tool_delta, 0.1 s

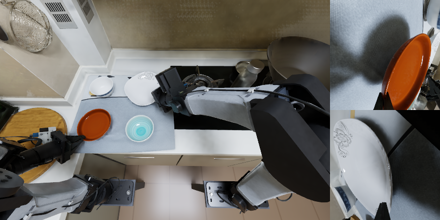R -39 494 328, -42 75 51, 47 67 -58, 0. L -334 501 147, 40 69 61, 32 -72 61, 3. Camera 554, -1 88 48, 100 1 0

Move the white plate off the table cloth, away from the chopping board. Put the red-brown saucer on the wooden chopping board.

R500491491503500500500 L509508494499504504497
